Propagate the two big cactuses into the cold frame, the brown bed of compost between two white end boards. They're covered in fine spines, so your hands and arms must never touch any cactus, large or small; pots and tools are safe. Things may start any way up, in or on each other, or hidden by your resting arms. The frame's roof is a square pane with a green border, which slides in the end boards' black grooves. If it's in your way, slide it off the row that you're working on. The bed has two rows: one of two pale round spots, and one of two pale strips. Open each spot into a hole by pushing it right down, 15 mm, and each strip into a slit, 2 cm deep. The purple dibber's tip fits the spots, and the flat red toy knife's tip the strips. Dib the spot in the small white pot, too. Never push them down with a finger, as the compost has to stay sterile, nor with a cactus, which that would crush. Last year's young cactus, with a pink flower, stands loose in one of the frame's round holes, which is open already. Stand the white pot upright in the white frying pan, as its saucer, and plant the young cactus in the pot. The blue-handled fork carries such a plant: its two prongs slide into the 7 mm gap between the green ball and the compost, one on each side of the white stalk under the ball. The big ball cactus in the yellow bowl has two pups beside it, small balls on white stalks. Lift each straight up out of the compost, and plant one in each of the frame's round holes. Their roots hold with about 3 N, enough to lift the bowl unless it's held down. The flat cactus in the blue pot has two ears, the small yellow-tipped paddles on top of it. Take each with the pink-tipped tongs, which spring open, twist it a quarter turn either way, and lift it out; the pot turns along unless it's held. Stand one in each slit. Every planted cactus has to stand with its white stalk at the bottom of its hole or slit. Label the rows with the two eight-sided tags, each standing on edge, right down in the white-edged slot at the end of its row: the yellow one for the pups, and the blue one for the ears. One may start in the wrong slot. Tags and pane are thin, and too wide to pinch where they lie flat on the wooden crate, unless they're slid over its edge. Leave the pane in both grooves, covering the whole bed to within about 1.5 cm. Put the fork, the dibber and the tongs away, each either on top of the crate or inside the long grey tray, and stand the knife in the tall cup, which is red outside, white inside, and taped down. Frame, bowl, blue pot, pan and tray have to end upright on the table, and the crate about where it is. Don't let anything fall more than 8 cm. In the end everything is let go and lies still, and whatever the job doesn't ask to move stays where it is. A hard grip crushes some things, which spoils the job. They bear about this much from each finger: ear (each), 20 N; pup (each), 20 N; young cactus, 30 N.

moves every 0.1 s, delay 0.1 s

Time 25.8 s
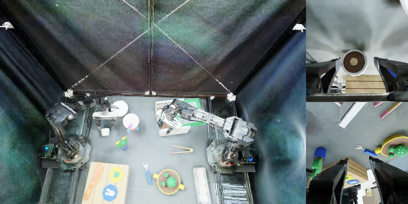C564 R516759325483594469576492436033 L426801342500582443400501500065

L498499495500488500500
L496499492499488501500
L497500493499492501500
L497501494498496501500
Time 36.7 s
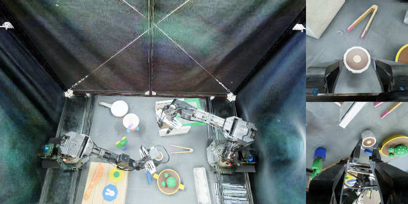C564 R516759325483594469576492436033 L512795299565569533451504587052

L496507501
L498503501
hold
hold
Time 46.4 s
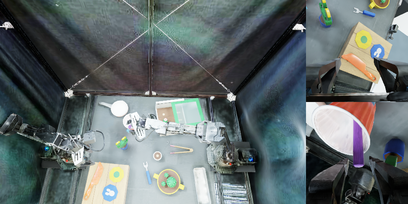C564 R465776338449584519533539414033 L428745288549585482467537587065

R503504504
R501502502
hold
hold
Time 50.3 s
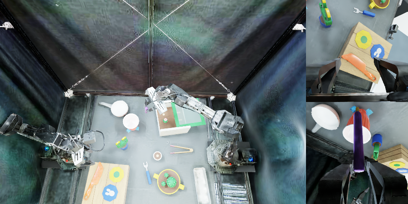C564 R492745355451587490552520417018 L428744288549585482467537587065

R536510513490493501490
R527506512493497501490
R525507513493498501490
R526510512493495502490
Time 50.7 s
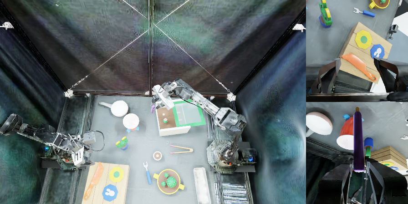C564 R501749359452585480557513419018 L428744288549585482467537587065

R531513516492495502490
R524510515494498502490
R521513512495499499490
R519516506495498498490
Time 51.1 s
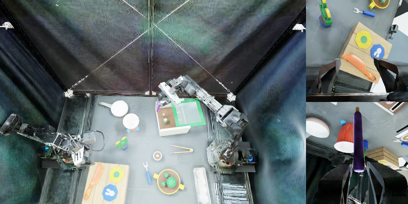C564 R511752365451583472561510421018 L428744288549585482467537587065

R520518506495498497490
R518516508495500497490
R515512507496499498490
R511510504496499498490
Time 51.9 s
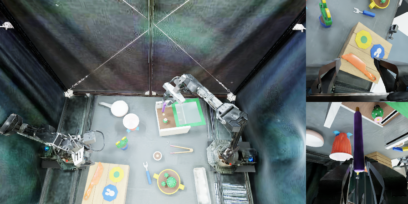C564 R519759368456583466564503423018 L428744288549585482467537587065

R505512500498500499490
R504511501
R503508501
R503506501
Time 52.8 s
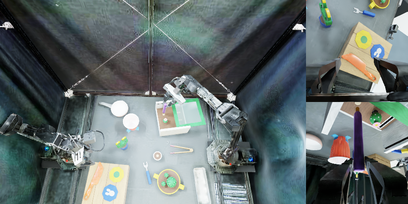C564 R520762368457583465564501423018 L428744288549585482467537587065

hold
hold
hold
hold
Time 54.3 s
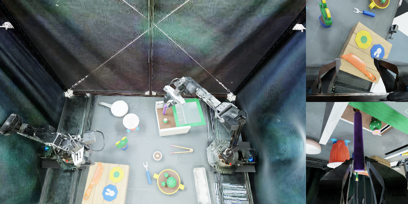C564 R520767368457582464564500423018 L428744288549585482467537587065

R503513498499500497490
R503513498499500497490
R503513498499499497490
R503511498
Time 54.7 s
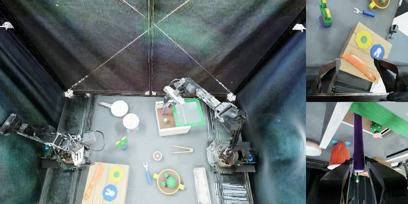C564 R520769368456582464563500423018 L428744288549585482467537587065

R502510498
R503511499499500497490
R504511499499500497490
R504510498499499497490
R503510498499499497490
R503510498499499497490
R503511498499499497490
R504511499499500497490
R503510499500500497490
R504511498499499497490
R502502500500499498490
R500492500501500500490
R499482500
R500471501
R499463500
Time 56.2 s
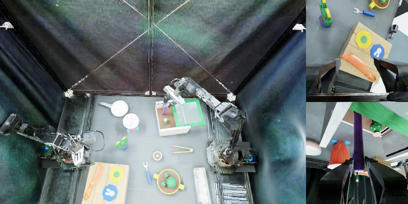C564 R520768368457582464564499423018 L428744288549585482467537587065

R498459500
R486462495504499504490
R475467488506497508490
R471473484506497509490
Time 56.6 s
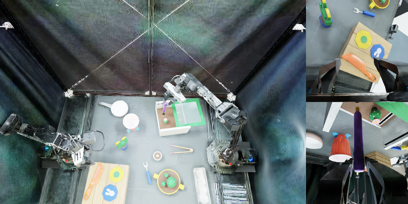C564 R519758368456582464564500423018 L428744288549585482467537587065

R473479474504496507490
R477483466503495504490
R479486459502494503490
R486490470502496502490
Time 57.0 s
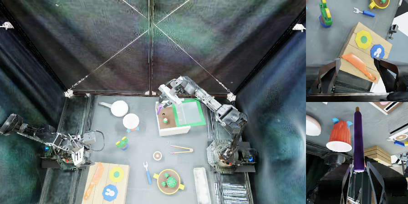C564 R511754360452580465567507426018 L428744288549585482467537587065

R489492469501496501490
R490493466501496501490
R488493458501495501490
R490494467500496501490
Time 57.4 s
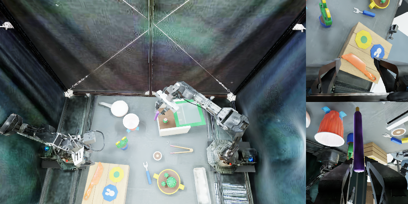C564 R507753349454580463571508430018 L428744288549585482467537587065

R493494467500496500490
R495494464500496500490
R493494457501495500490
R494494467501496500490
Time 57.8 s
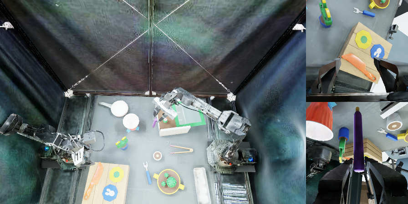C564 R505753340456580460574507433018 L428744288549585482467537587065

R499496467501496500490
R504498464500495499490
R505497458500494498490
R503497467501495499490
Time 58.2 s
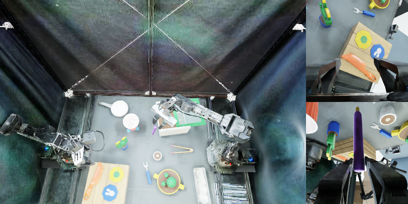C564 R504753327459581457578506438018 L428744288549585482467537587065

R505496468501496499490
R507497465500496498490
R509497458500494497490
R506498468501495498490
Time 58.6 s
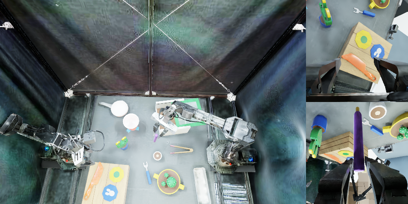C564 R506754315464582455581504442018 L428744288549585482467537587065

R505500472501496499490
R506503475501497499490
R506504475501497498490
R505504475500497498490
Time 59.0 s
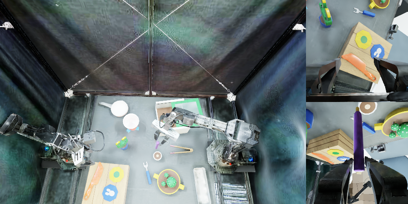C564 R508755306468583454584502446018 L428744288549585482467537587065

R504502480500497499490
R502501486
R502502490
R501504493
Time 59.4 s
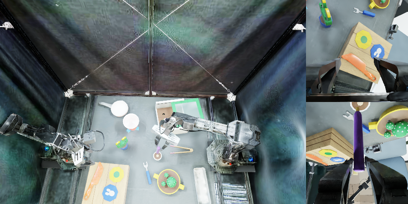C564 R509757301471583452586501449018 L428744288549585482467537587065

R501505493
R501505493
R501505493
R501504493501498500490
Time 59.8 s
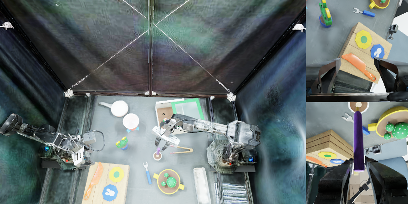C564 R509759300471583453585500448018 L428744288549585482467537587065

R500501494
R500500495
R500500496
R500500497
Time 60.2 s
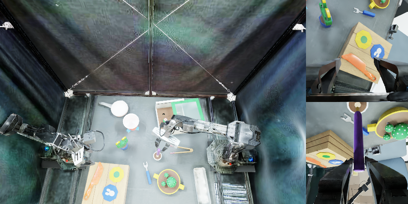C564 R510760299471583453586500448018 L428744288549585482467537587065

R500500496
R501500497
R500499497
hold
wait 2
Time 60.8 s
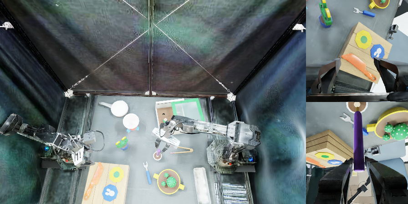C564 R510760298472583453586500449018 L428744288549585482467537587065

hold
R499502500
R499505500
R500509499
R500512499
R502514499499500498490
R503515500499500497490
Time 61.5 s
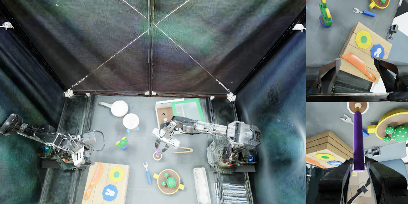C564 R509762298471584453586502449018 L428744288549585482467537587065

R503512500
R502512500
R502514500
R502515501
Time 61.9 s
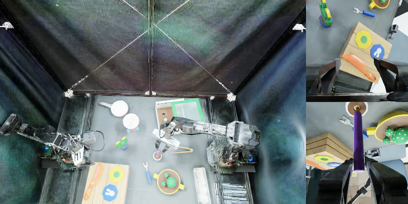C564 R510764298472584453586501449018 L428744288549585482467537587065

R502516500499500497490
R503517500500500497490
R504518500500500496490
R503515501500500496490
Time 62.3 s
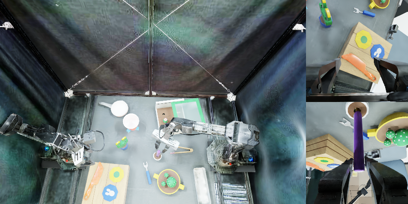C564 R510767298471583453586501449018 L428744288549585482467537587065

R504512500499499497490
R503511501500500497490
R504511501500500497490
R504510501500500497490
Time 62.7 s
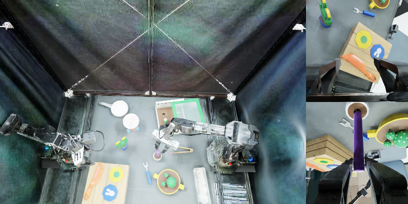C564 R510767298471583453586501449018 L428744288549585482467537587065

R504510501499500497490
R503509501499500497490
R503510501500500497490
R501505501
R499500501500500499490
R499496501500500500490
R497492501
R498489501
R497485501
R497479501
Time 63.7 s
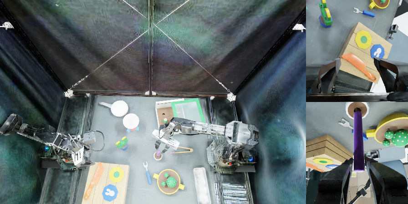C564 R510766298473584453587500450018 L428744288549585482467537587065

R497471501
R499466499501500502490
R502466497503500501490
R510476487509497498490
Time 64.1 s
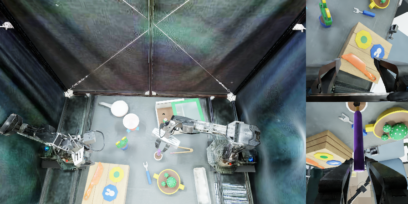C564 R510759298474584453586499450018 L428744288549585482467537587065

R517487479514494496490
R522497473518492495490
R524503473519492494490
R526509474519492493490
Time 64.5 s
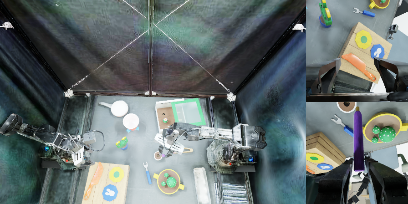C564 R515756292480591464589501455018 L428744288549585482467537587065

R526512475520492493490
R527513476520493494490
R528514475520492494490
R518508485513495496490
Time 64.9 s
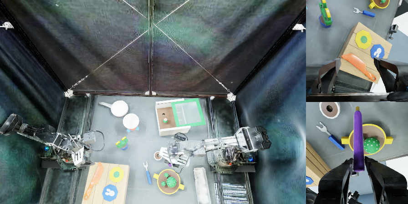C564 R526760280493599488594502465017 L428744288549585482467537587065

R518509486513495496490
R522511486516496495490
R518509486513495496490
R519511484514494496490
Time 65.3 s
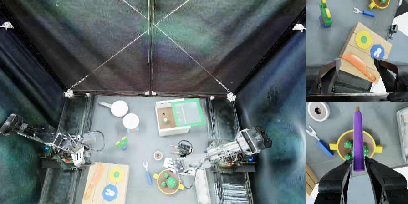C564 R533763274498600504596503472017 L428744288549585482467537587065

R522514485517495496490
R518512487513496497490
R520513485514495497490
R522514486517495496490
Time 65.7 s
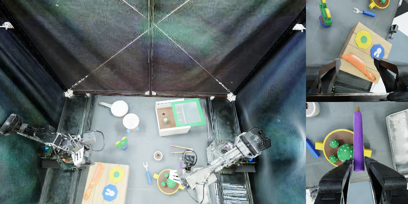C564 R540767267501598519598503479017 L428744288549585482467537587065

R519512488514496497490
R522512486515494497490
R524514486517495497490
R519512489514495498490
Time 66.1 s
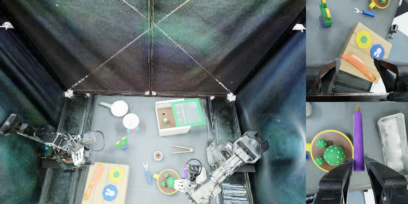C564 R548771262503593536599502485017 L428744288549585482467537587065

R522511487515494499490
R525512488518495499490
R521511489514496499490
R523511488515494499490
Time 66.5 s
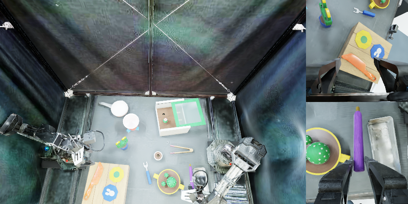C564 R557776256502586552600502493017 L428744288549585482467537587065

R524512488517495500490
R520509489514495500490
R520511487512495500490
R517512489511496501490
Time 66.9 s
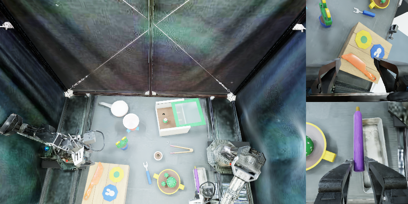C564 R565780252500576565600500500017 L428744288549585482467537587065

R517513490511496501490
R516511490510496501490
R508505495506498501490
R504505497504499501490
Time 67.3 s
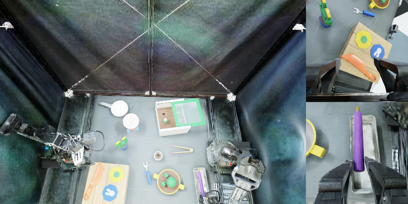C564 R571785249496568573600499506017 L428744288549585482467537587065

R502507498503500501490
R503508497503499501490
R503507497
R503506497
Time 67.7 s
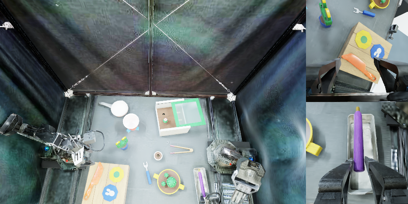C564 R573787248495566575600499508017 L428744288549585482467537587065

R503506498502500501490
R504507499503499501490
R503505498
R502502499
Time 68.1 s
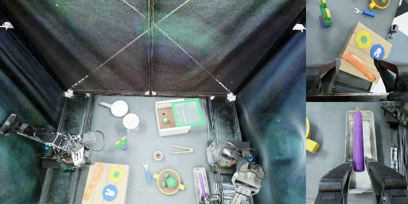C564 R574790247494565576600499509017 L428744288549585482467537587065

hold
hold
hold
hold
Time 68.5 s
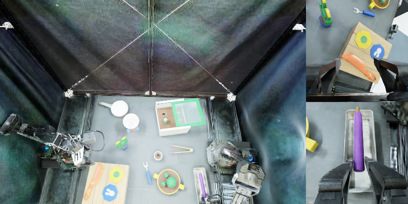C564 R574790247494564576600499509017 L428744288549585482467537587065

hold
hold
hold
R499509499
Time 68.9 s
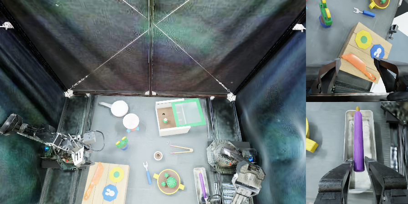C564 R575790247494564577600499509017 L428744288549585482467537587065

R499516500
R499519500
R500514501
R500511502
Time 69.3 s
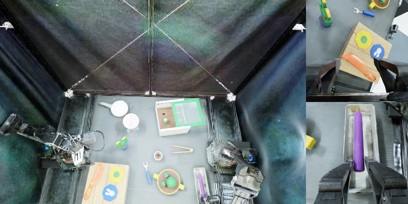C564 R574795247493564577600500509017 L428744288549585482467537587065

R500511502
R500511503
R501510502
R501509503
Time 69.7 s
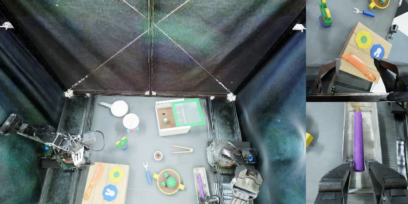C564 R574798246493564577600500509017 L428744288549585482467537587065

R501510503
R501508503
R501506502
R501503502
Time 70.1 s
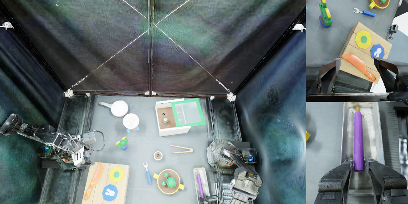C564 R574801247493564577600500509017 L428744288549585482467537587065

R501501502
R500501502
R500501502
R501501502
R500501502
R500500502
hold
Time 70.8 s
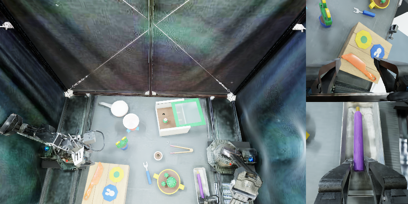C564 R574801247493564577600500509017 L428744288549585482467537587065

R500500501500501500514
R500500500500501500505
hold
hold
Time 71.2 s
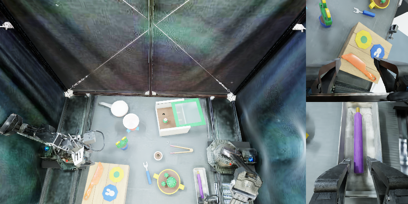C564 R574802247493564577600500509024 L428744288549585482467537587065

hold
hold
hold
hold
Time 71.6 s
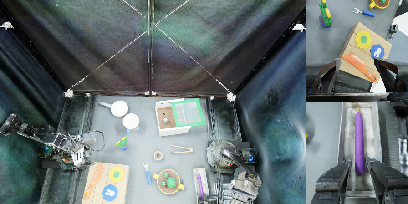C564 R575802247494563577600500508023 L428744288549585482467537587065

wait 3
R500489493
R500478486
R498466484
R495458482497499499500
R483462491494498499500
